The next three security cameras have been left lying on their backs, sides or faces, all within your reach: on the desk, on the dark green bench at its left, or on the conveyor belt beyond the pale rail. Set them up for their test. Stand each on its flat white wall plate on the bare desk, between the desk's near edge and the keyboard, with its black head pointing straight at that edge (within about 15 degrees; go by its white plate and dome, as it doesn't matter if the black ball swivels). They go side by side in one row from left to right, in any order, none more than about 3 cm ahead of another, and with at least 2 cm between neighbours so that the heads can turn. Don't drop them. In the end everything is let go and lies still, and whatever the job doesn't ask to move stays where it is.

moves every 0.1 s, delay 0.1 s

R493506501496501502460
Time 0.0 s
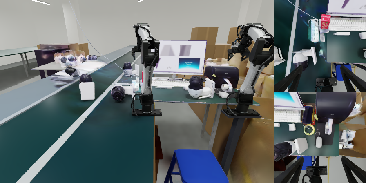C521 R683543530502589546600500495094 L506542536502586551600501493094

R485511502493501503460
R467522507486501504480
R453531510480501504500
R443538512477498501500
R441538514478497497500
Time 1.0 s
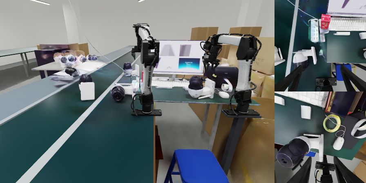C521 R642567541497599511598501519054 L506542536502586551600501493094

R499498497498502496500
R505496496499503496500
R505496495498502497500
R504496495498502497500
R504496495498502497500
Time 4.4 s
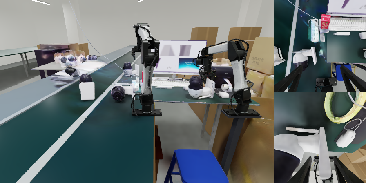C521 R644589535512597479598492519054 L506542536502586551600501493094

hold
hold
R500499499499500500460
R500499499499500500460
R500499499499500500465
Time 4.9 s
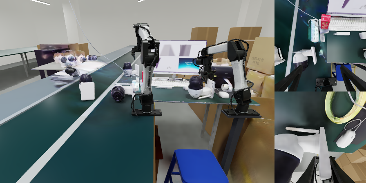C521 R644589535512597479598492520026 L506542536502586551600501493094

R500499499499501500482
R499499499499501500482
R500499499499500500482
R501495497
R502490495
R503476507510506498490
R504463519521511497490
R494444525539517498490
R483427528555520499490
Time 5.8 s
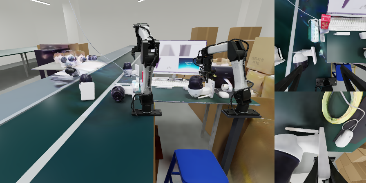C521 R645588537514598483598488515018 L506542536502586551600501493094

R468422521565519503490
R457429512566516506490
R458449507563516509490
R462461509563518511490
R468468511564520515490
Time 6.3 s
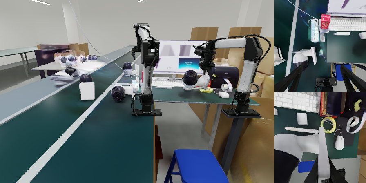C521 R633572534519590540598481497018 L506542536502586551600501493094

R471465510566521519490
R473461509567522525490
R474457507568522529490
R471464502563518532490
R469472496557513534490
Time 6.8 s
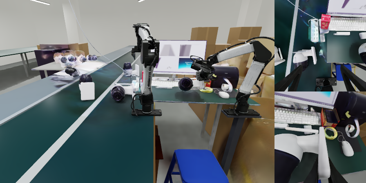C521 R624581527522559578597484484018 L506542536502586551600501493094

R473491494544508529490
R477508494531505523490
R487511500524506519490
R491506504521507518490
R492496507520508519490
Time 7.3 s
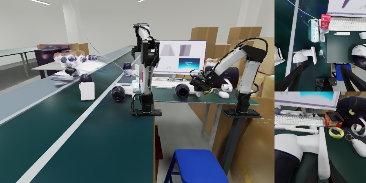C521 R619595521517539590599492485018 L506542536502586551600501493094

R494498506517507516490
R497499504514505512490
R499502502511504509490
R499502501508503507490
R500503500506502506490
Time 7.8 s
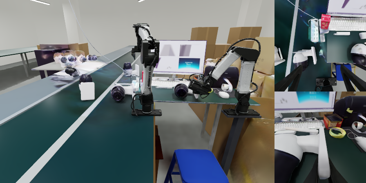C521 R618598522519531593598501480018 L506542536502586551600501493094

R500503499505501505490
R501503499504501504490
R500502499503501503490
R500502499502500503490
R500502499502500503490
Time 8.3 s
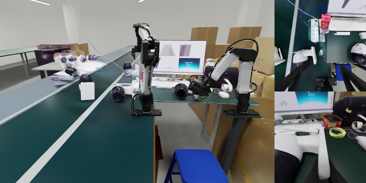C521 R618599523519528594598503479018 L506542536502586551600501493094

R500502499502500503490
R500502499502500503490
hold
hold
hold
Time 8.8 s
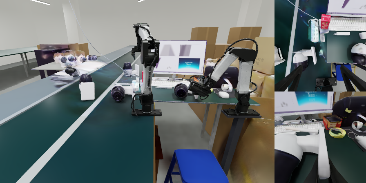C521 R618599522519527594598504479018 L506542536502586551600501493094

hold
hold
R500500500500500502536
R499500500500500502536
R500499500500500501527
R499496501
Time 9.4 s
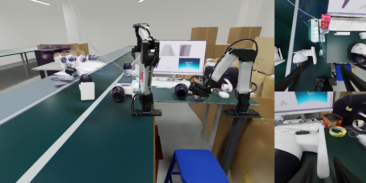C521 R618601522518528594598506479053 L506542536502586551600501493094

R499495501
R500495501
R499494498501500499500 L496503502502499501460
R499493496501498498500 L493507505504498502460
R497492491501496499500 L484515508510496505480
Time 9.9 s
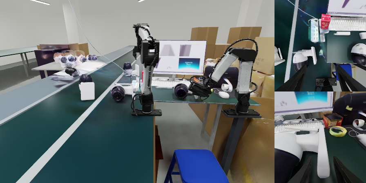C521 R618601522518528594598506479053 L506543537502586550600501493065

R496490485501493500500 L476516510516494508500
R499493475498488493500 L471524502518492510500
R503497468495483486500 L470527497518492512500
R510502463488476472500 L471534491517492512500
R516507461482471459500 L472537489517492513500
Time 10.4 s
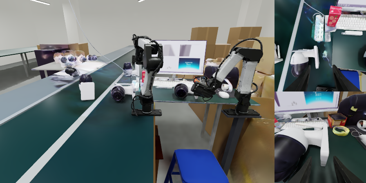C521 R616599514505530595600503493053 L500561533494582557600506502055

R517504473477473454534 L477542483513492511500
R517504484474476452534 L481546478509492509500
R512500493471478455517 L486535482506494507500
R502492497468478460500 L490526486503496505500
R492482500466476467500 L493508496504498505500
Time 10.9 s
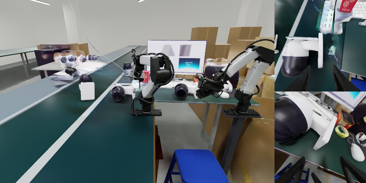C521 R620599507498554584589463526087 L495584522482578560598512513055

R487477500465473472500 L494499501504499504500
R485472504466469476500 L494493503504499504500
R484472506467466479500 L494493503503499504500
R485476509468463481500 L495493502503499503500
R485479510470461483500 L495494501502499503500
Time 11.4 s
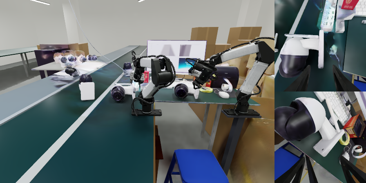C521 R613585514497581558568459560087 L494586521481577560598513514055

R487483514471460487500 L496495501502500503500
R488485516473460490500 L497496501
R492490522476464494500 L498497500
R494493526480468498500
R497498526484476500500
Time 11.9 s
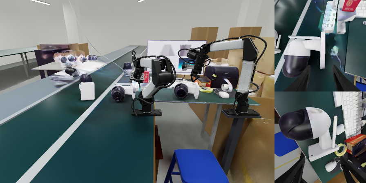C521 R609578530493595529535475590087 L493585521478576562598516515055

R498500524487481501500
R498500516491487502500
R498499512494491503500
R498497503495494503500
R496496499496495503500
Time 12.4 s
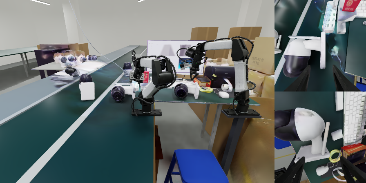C521 R610579541491597521525482595087 L493585521478576562598516514055

R495496497497495502500
R495497496497496502500
R495497496497496502500
R495497496497496502500
R496497497497497502500
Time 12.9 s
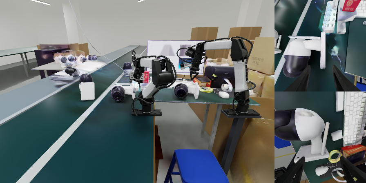C521 R610578541490598520524483596087 L493585521478576562598516514055

R497499497498498502500
R499500498
hold
hold
hold
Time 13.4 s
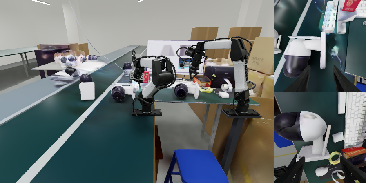C521 R609578540487598517521486597087 L493585521478576562598516515055

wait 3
R501506499498500500500
R501511499496500501500
R505526498492501498500
R508541497488501495500
R505548496487500492500
R502548496487500492500
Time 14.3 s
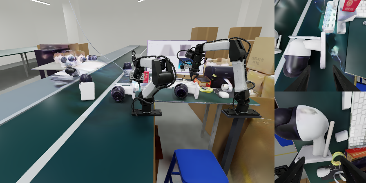C521 R611584540490599510523492597087 L493585521478576562598516515055

R499538496490499494500
R498531497492499496500
R499524497494499497500
R499521497495499497500
R499516498497499498500
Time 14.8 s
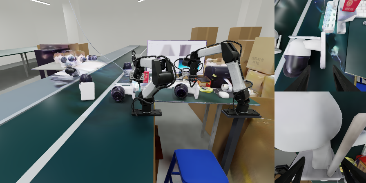C521 R612597539497600498523502597087 L493585521478576562598516515055

R499513498498499498500
R498509498
R498508499
R499508499
R499508499
R499507499
R499507499
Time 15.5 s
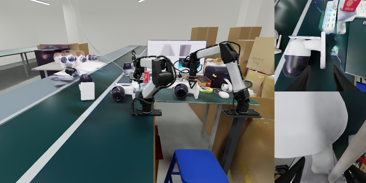C521 R612599539499600497523504597087 L493585521478576562598516515055

R500505500
R500502500
hold
hold
hold
R500500500500500500460
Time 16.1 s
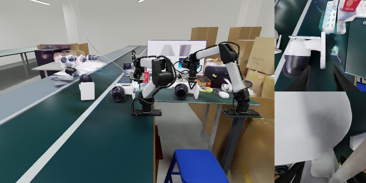C521 R612601539499600496523504597087 L493585521478576562598516515055

R501500500500500500460
R501500500500500500460
R501500501500500500460
R501500500500500500460
R501500500500500500460
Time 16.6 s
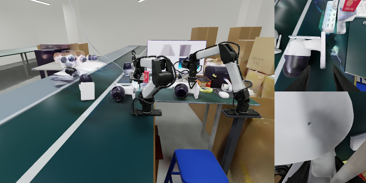C521 R611601539499600496523505597058 L493585521478576562598516514055

R503496497499500499490
R505491494497500498490
R501477492496502500490
R496463490496503503490
R464441513507504519490
R432423537520505536490
R413425539523504547490
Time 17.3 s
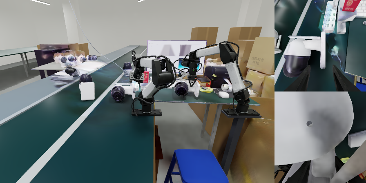C521 R610595541497600497523504597058 L493585521478576562598516514055

R405431531522502552490
R408435519519499552490
R411432512517497554490
R415428510516496555490
R417421511516495556490
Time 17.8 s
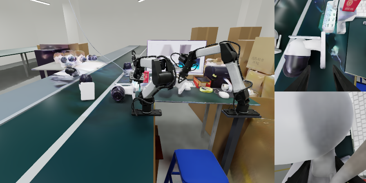C521 R585592548458590512525499597058 L493585521478576562598516514055

R421416510516493557490
R424411509516491557490
R429408506516490556490
R432406504517488556490
R435409502518487554490
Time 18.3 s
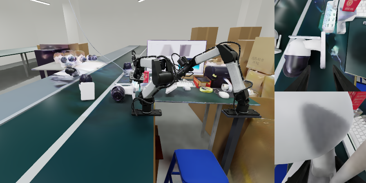C521 R566591549426566515524505597058 L493585521478576562598516514055

R439415500518485553490
R443423497518484550490
R449429493518483548490
R456443490517484541490 L501503500497499498500
R461453488517485537490 L501507499494499496500
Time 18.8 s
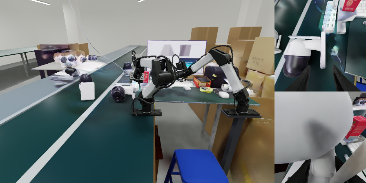C521 R548589550406531511513505599058 L493585521478576562598516514055

R470468489514488529490 L500516504487499493500
R477479493512491523490 L499525510481499491500
R483477497512493520490 L498536511477499489500
R486472500512495519490 L500541509477499490500
R488476501509496515490 L501537505480499491500
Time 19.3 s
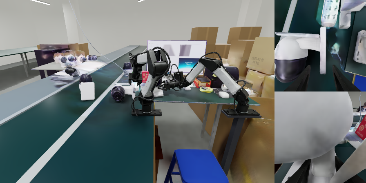C521 R542602547402518504505504600058 L491593524485588545599510512055

R489483500507497512490 L502530504484500493500
R489486500506497510490 L502523502487500494500
R489489500505498508490 L503521500489500495500
R489490499505498507490 L503515499492500497500
R489491498505498505490 L503512498493500497500
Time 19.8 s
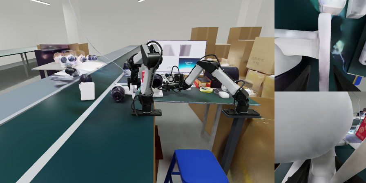C521 R542603547401512502503503600058 L491602527492596528599505511055

R489490498505498505490 L503508497495500498500
R489490498505499504490 L504507497496500498500
R489490498505499504490 L504507496496500498500
R490490498504499504490 L504507496496500498500
R489490498504499504490 L504507496496500498500
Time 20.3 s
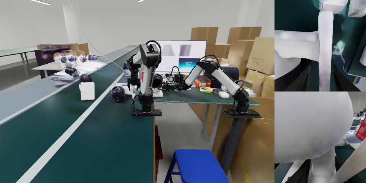C521 R542603548401511502502503600058 L490603527493596527599504511055

R490490498504499504490 L504507496496500498500
R492490497504499504490 L504506496497500499500
R494491497504500503490 L503503497
R497491497503499502490 L503502498
R498492498 L503502498
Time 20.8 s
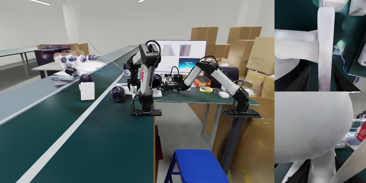C521 R539603547400509502502501600058 L491604527493597525599504512055

R500493500 L502502498
R501493502 L501502498
R501493502 L501502498
R501493502 L501502498
R501494502 L501502498
R501494502 L501502498
R501494502 L501502498
R501494502 L501502498
R501494502 L500502498
R501494501 L500501498
R501494501 L500501498
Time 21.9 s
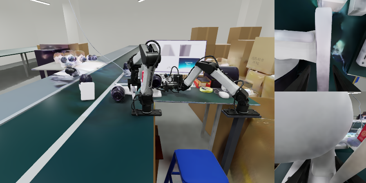C521 R539603547400509502502500600058 L491605527494597525599503511055

R501494501 L500501498
R501494501
R501495501
R501495501
R501495501
R500495500
R500495500
R500495500
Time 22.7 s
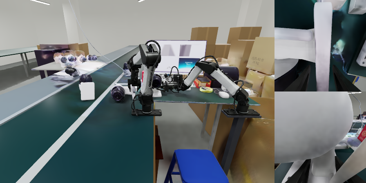C521 R539603547400509501501500600058 L491605526494597525599503511055

R500495501
R499495501
R500495501
R500495502
R500501501
R500507501500500502490
R500510501
R500512501
R499515500
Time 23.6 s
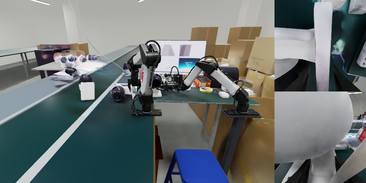C521 R539602546400508500500499600058 L491605526494597525599503511055

R500518499
R500520499
R501520499
R501519499
R501518499
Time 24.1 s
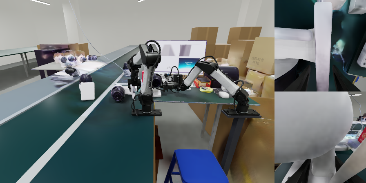C521 R538602547400507500500498600058 L491605526494597525599503511055

R501518499
R501517499
R501513499499500500536 L500500501500500500460
R501512500499501499536 L500500500500499500460
R501512500498501498530 L500500500500499500465
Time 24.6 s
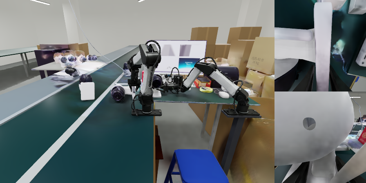C521 R538602547400503500500497600078 L491605526494597525599503511027

R502521499496501495500 L499500500500500500482
R503523499495501494500 L500500500500500500482
R503522499495501494500 L500500500500500500482
R502519499496501495500
R504510499496501495500 L501497496498500499490
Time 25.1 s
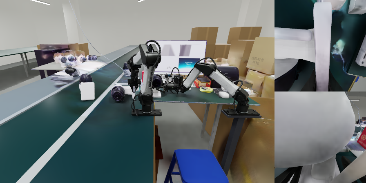C521 R538602547400502500500497600093 L491605526494597525599503511019

R507502499497501496500 L503494493496500498490
R512497499497502496500 L507482483492501497490
R516487499498502498500 L511471474488501496490
R525478500498503498500 L511449486494504500490
R533471502497505497500 L506428506505508505490
